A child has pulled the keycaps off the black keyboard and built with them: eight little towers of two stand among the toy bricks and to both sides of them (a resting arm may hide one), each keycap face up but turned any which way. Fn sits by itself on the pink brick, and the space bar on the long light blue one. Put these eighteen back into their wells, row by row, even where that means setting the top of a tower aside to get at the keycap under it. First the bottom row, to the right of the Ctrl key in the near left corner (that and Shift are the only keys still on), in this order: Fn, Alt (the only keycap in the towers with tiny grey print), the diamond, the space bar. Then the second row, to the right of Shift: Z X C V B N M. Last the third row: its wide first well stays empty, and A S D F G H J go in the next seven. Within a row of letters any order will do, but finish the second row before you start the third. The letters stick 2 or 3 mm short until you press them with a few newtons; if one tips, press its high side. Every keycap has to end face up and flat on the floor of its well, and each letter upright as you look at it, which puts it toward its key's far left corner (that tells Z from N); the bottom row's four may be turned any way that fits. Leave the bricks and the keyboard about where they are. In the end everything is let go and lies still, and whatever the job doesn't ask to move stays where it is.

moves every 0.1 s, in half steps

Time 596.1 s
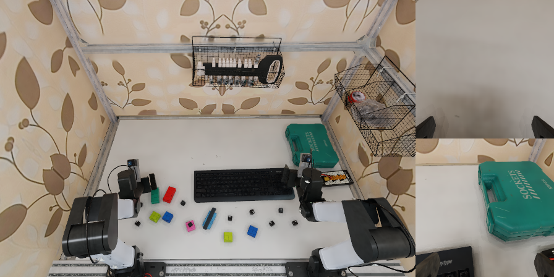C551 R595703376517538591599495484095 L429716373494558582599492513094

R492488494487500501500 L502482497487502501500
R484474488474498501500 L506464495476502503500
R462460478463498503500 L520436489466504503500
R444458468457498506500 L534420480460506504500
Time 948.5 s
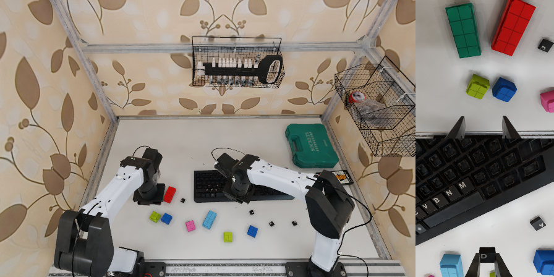C551 R526709345498600507589505456014 L450703336499600498600501499036

R456504548508464479490
R460520545505464476490
R458524549506464475490
R458524549507464476490
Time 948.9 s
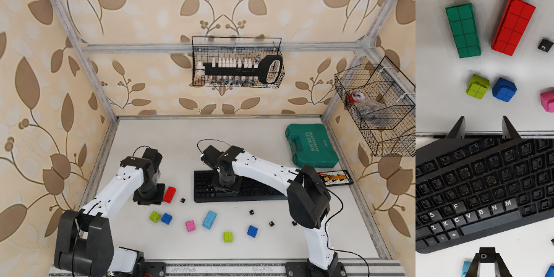C551 R517708355503599513595501470014 L450703336499600498600501499036

R462532544507466476490
R471538534506468477490
R478538528503472478490
R482538522504476481490
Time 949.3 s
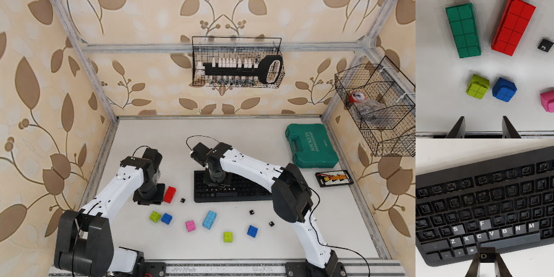C551 R510710361507598518598496483014 L450703336499600498600501499036

R486534517503480482490
R490536510502480484490
R493538507502482484490
R495542504500484486490
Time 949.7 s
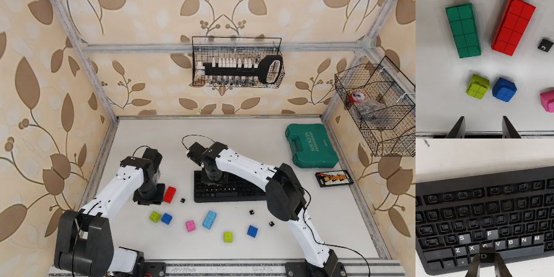C551 R509712364510597520599492490014 L450703336499600498600501499036

R493544503502484487490
R492544504502484487490
R489542505504486488490
R490538503503488490490
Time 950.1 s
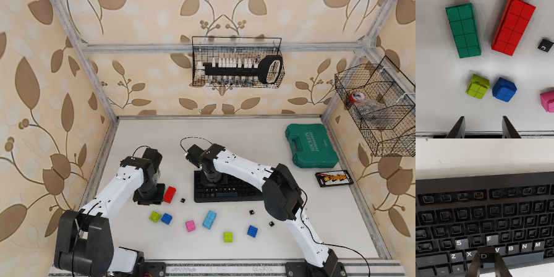C551 R509714364513597521599488496014 L450703336499600498600501499036

R492532501503492492490
R493528503502494494490
R493526503502496494490
R492526501501496496490
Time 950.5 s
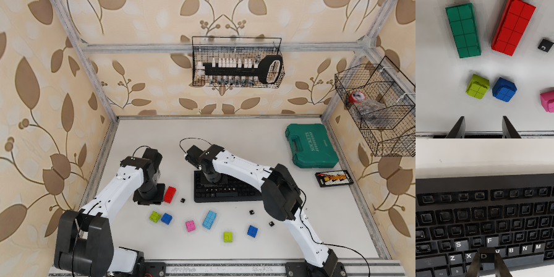C551 R509715365513597522599487497014 L450703336499600498600501499036

R492528501
R496526499
R496518499
R497506500
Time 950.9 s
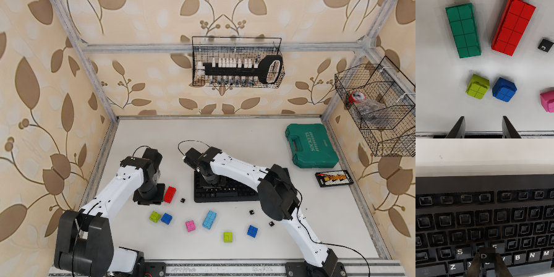C551 R508718364515597521599485499014 L450703336499600498600501499036

hold
hold
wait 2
R500506497500500500505
R497512498
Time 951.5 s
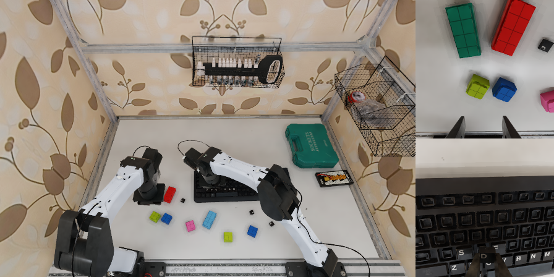C551 R508718365514596522599485499014 L450703336499600498600501499036

R495516497
R499516494
R502514494
R503510495
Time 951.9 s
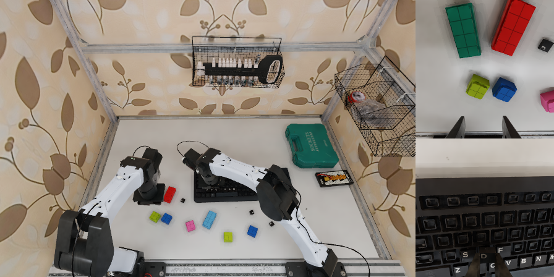C551 R506719365514596523599486499014 L450703336499600498600501499036

R505508496
R505508496
R505508496
R504504498
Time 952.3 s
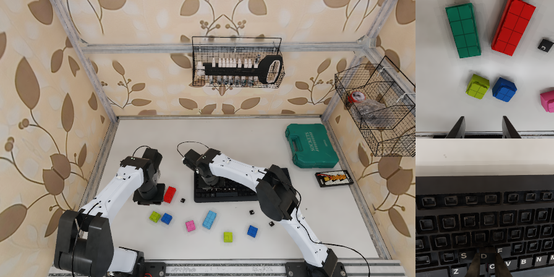C551 R507720364514596522599485499014 L450703336499600498600501499036

R501502498
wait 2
R500502497
R496504495
R496504492
R495502494
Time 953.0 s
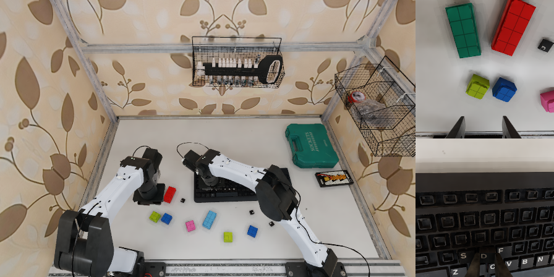C551 R507720364515596522599485499014 L450703336499600498600501499036

R496502495
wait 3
R498502499
R498504499
R498506499497498505500
R498506499493498507500
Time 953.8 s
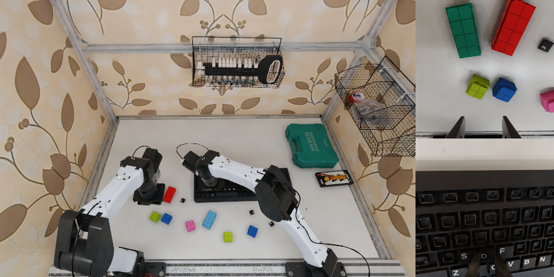C551 R507721364515596523599485499014 L450703336499600498600501499036

R498504499486498512500
R498506499482498519500
R498506499475496524500
R498506499473496528500
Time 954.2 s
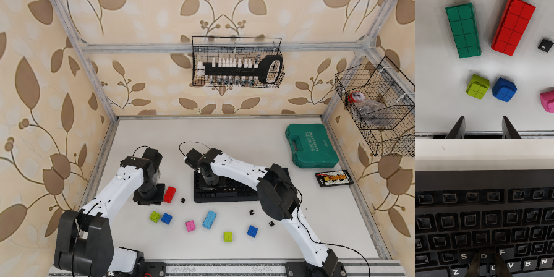C551 R507721364509598517600490500014 L450703336499600498600501499036

R497506498474496526500
R497504498477496523500
R497504498483496517500
R497504498489496512500
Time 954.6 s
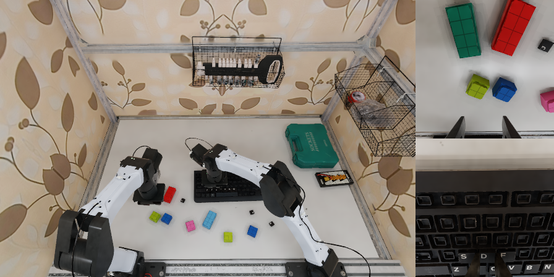C551 R507721364501600508600499501014 L450703336499600498600501499036

R497502498491496509500
R498502499495498507500
R500502500495498507500
R500502500495498507500
R500502500495498507500
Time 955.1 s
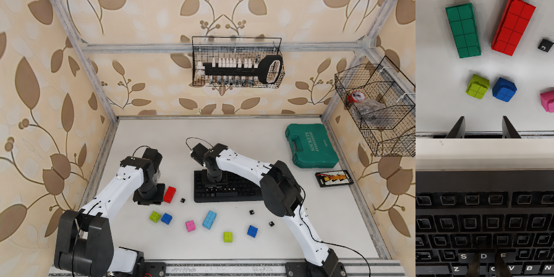C551 R507721364501600508600499501014 L450703336499600498600501499036

R500500500498500503514
R500496500500500500500
R500496503
R500496503
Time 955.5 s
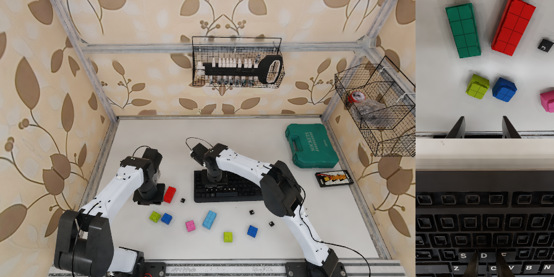C551 R507721364501600508600499502017 L450703336499600498600501499036

R502484501
R502470501500502500496
R500472500
R493474503
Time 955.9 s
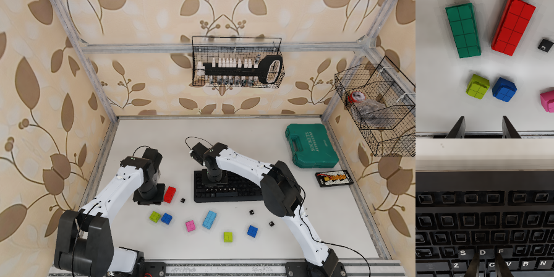C551 R507720364502600508600498501015 L450703336499600498600501499036

R496480502
R496480502
R496480502
R495480504
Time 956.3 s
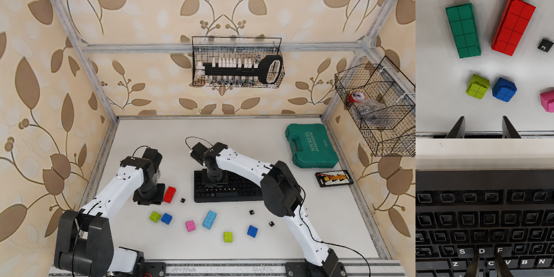C551 R507719364502600508600498501015 L450703336499600498600501499036

R495482504
R496484502
R498490499
R500494497
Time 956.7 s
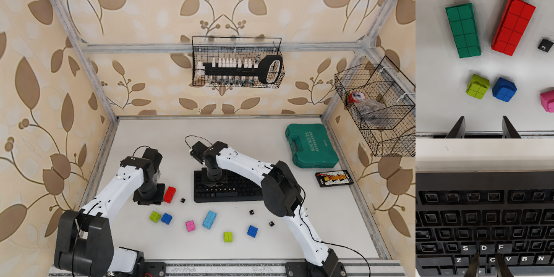C551 R507718364502600508600498501015 L450703336499600498600501499036

R500494500
R499494502
R499494502
R500494503
R500494503
R500494503
R500494503
R500494503
R500494503
R500494500
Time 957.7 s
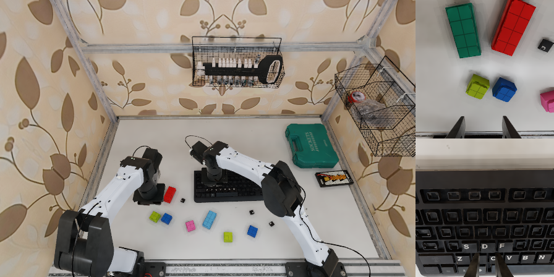C551 R507718364501600508600499501015 L450703336499600498600501499036

R500496500
hold
hold
R503504500
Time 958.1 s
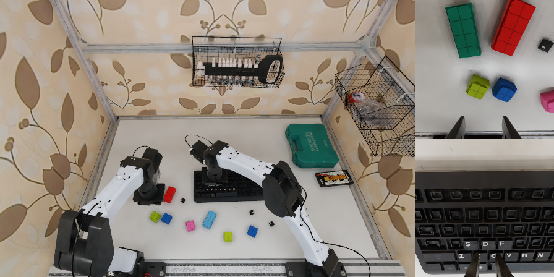C551 R506717364500600508600500501015 L450703336499600498600501499036

R501504498
R516490487498494499521
R532476476497488498521
R554472462496482499512
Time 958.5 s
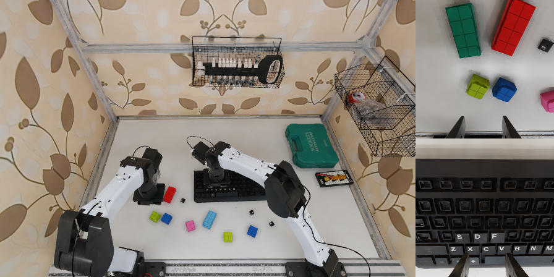C551 R510716361502600507600498503035 L450703336499600498600501499036

R561470455497480500500
R565480458499480502500
R559490461500480503500
R557498462500478503500
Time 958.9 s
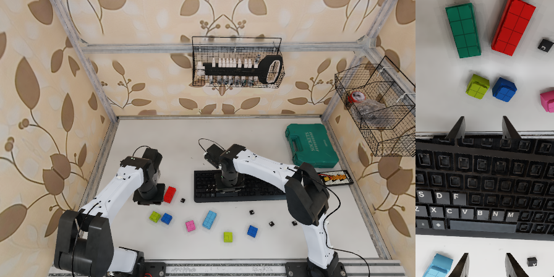C551 R520711353502600505599497511035 L450703336499600498600501499036

R554502462499478502500
R554502462500478503500
R557504462499478504500
R558504460499478504500
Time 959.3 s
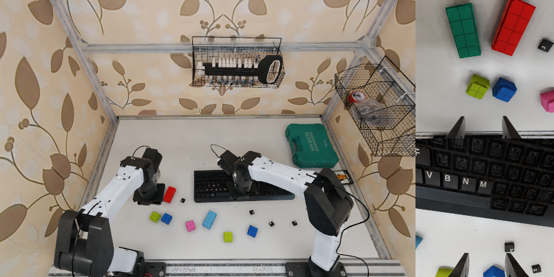C551 R533710344502600503598497521035 L450703336499600498600501499036

R558506460498478503500
R556508459499478502500
R556512459499478502500
R557516457499478502500
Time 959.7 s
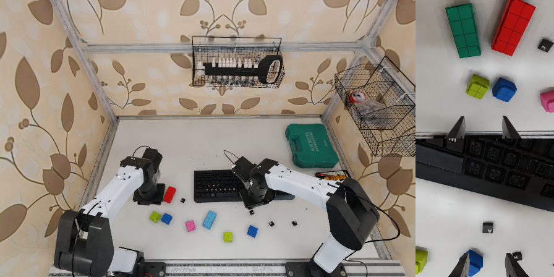C551 R544710336501600503596498529035 L450703336499600498600501499036

R560516457498476503500
R558518460498478503500
R551520463496478502500
R541522470497478500500
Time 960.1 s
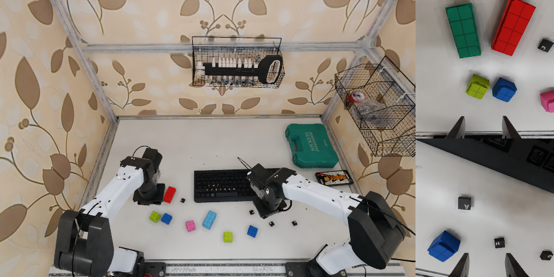C551 R555712329501600502593499537035 L450703336499600498600501499036

R532524476497480500500
R527522480497482500500
R520518485499486502500
R513518489499488502500
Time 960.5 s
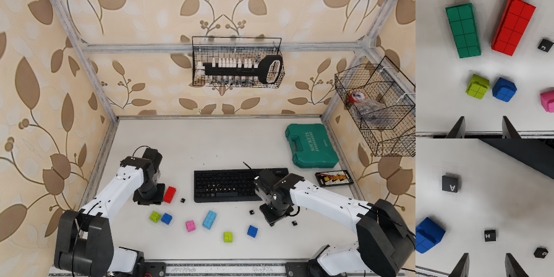C551 R560714326501600501590499543035 L450703336499600498600501499036

R507520493499488502500
R506522495497490500500
R506524495497490500500
R506522495497490500500
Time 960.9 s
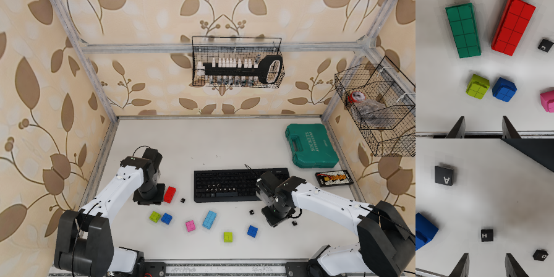C551 R561716324501600501589499546036 L450703336499600498600501499036

R506522495499490502500
R502516497499492502500
R498512499
R497508500
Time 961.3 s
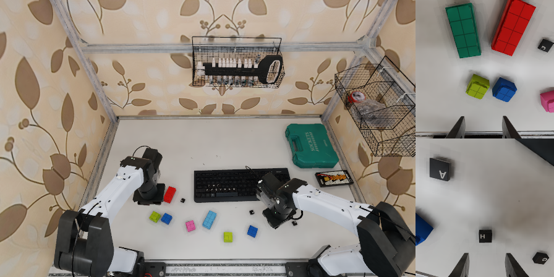C551 R562717324501600501587499549036 L450703336499600498600501499036

R497508500
R498508499
R498508499
R498508499
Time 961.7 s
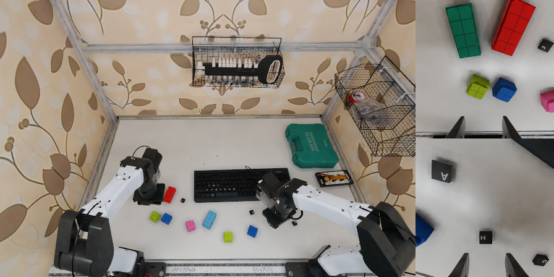C551 R562717324500600501587499550036 L450703336499600498600501499036

R500508497
R500506497
R500506497
R501504498
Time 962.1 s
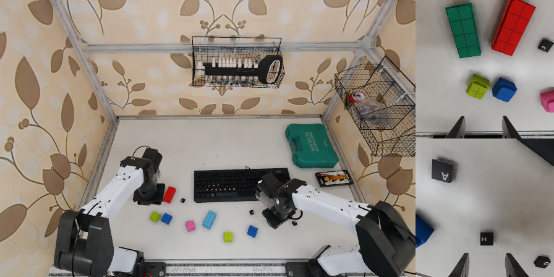C551 R562718324500600501587500550036 L450703336499600498600501499036

hold
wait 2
R500508500
R499514502
R499520502
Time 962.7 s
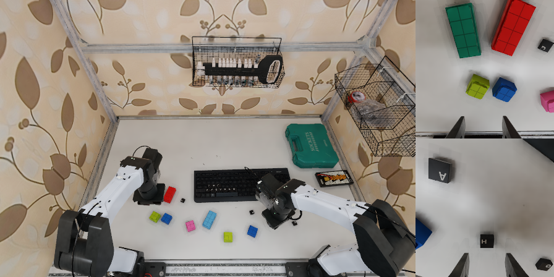C551 R562720324501600500587499550036 L450703336499600498600501499036

R498518503500502500500
R497518505
R497516505
R498516503
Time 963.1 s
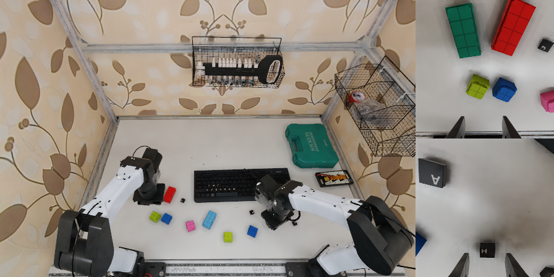C551 R562722324501600499587499550036 L450703336499600498600501499036

R498510503
R498504503
hold
hold
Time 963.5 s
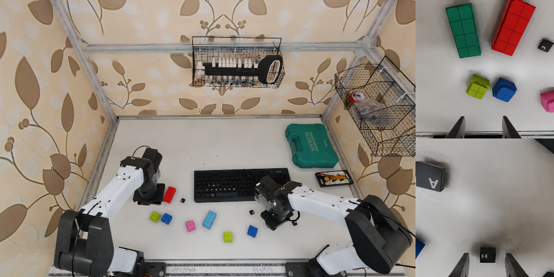C551 R562723324501600500587499550036 L450703336499600498600501499036

hold
hold
R500502500500502500464
R500502500500502500464
R500500500500502500485
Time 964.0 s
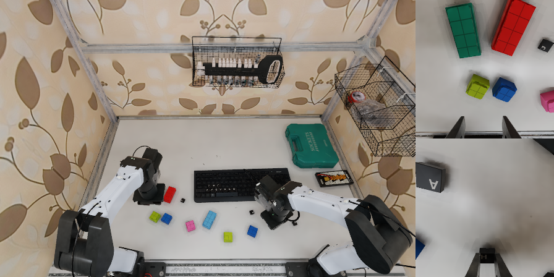C551 R562723324500600500587499550014 L450703336499600498600501499036

R500500500500502500487
R500500500500500500487
R503500500500500500487
R500474500
R500448500
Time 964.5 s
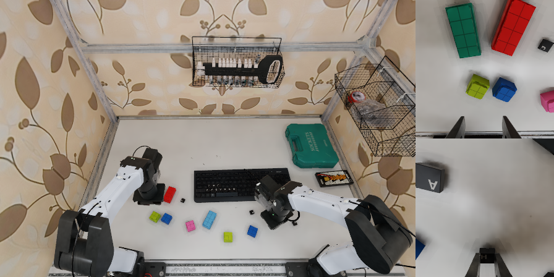C551 R562723324501600500587500549014 L450703336499600498600501499036

R499450502
R497458505
R501476498
R502486497
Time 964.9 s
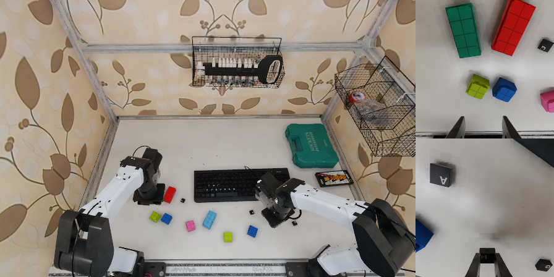C551 R562719324500600500587500549014 L450703336499600498600501499036

R500486500
R498486503
R497486505
R495488507
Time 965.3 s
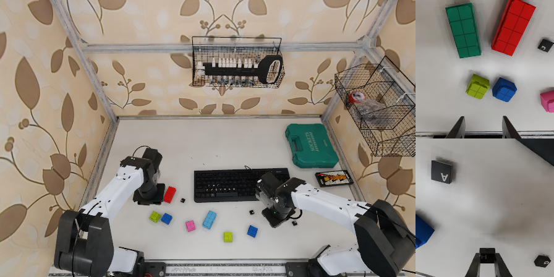C551 R562718324500600500587500549014 L450703336499600498600501499036

R498494503
hold
hold
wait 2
R488484514503508500490
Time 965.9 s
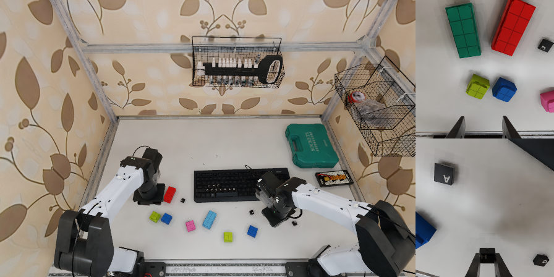C551 R561717325500600500587500549014 L450703336499600498600501499036

R476470527507514497490
R456466548510520497490
R445476554507522493490
R450492550505522489490
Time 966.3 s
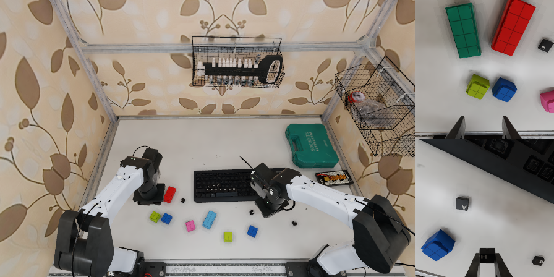C551 R555711331499600505590499543014 L450703336499600498600501499036

R451500551505522489490
R450502553508524489490
R451502556508524489490
R447506558510524490490
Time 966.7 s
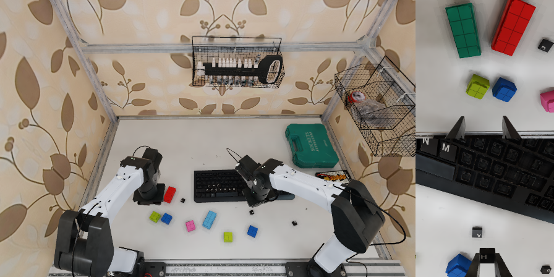C551 R544709342502600509595495532014 L450703336499600498600501499036

R447510561510524490490
R451512556510522490490
R449518557510522490490
R448520556510522490490
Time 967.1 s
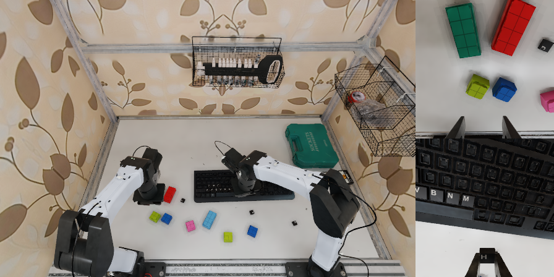C551 R535709351505599514597492521014 L450703336499600498600501499036

R451522556510522490490
R455526549510520490490
R465528542510520490490
R472530532507516490490
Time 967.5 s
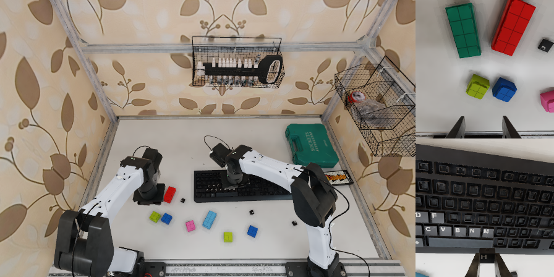C551 R526711360507598518599491511014 L450703336499600498600501499036

R479528527507514490490
R483526520506512492490
R488528516506510492490
R492530511506508492490
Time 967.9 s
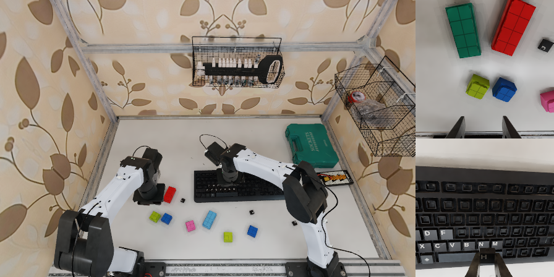C551 R524712363509598520599490505014 L450703336499600498600501499036

R493534510504508491490
R491534509506508492490
R489534512506508492490
R489532512507506493490
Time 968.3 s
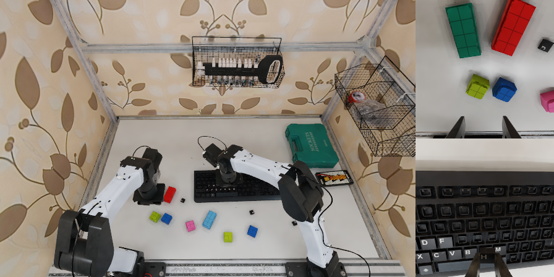C551 R523715364512597520599488501014 L450703336499600498600501499036

R491526513506504495490
R494522508506502495490
R494520508503500495490
R495518507503500495490
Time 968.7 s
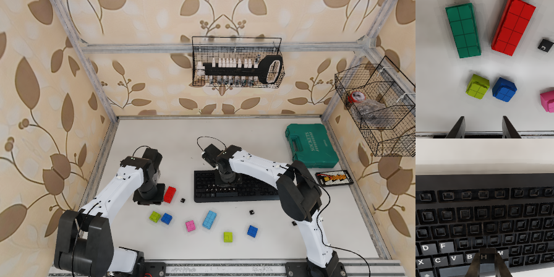C551 R522716364512597521599488499014 L450703336499600498600501499036

R495520507503500495490
R497520505503500495490
R497518505
R496510502
